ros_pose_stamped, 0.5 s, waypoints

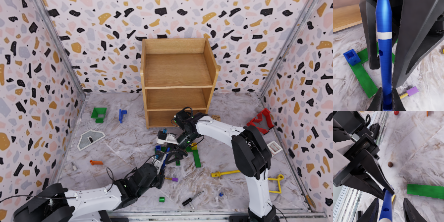R 244 49 110, -46 67 -58, 86 20 -46, 35. L 215 66 85, 67 -51 -54, -56 -82 9, 11. Camera -127 69 883, 64 -3 -77, -2 -100 2
right_pose: {position: {x: 0.2445, y: 0.0486, z: 0.1102}, orientation: {x: -0.627, y: -0.628, z: -0.083, w: 0.452}}
right_gripper: {position: 0.0347}
left_pose: {position: {x: 0.2154, y: 0.0664, z: 0.0849}, orientation: {x: 0.844, y: -0.239, z: 0.447, w: 0.178}}
left_gripper: {position: 0.0114}

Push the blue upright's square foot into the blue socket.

right_pose: {position: {x: 0.2439, y: 0.0500, z: 0.1171}, orientation: {x: -0.622, y: -0.633, z: -0.097, w: 0.451}}
right_gripper: {position: 0.0337}
left_pose: {position: {x: 0.2154, y: 0.0663, z: 0.0849}, orientation: {x: 0.844, y: -0.239, z: 0.447, w: 0.178}}
left_gripper: {position: 0.0000}
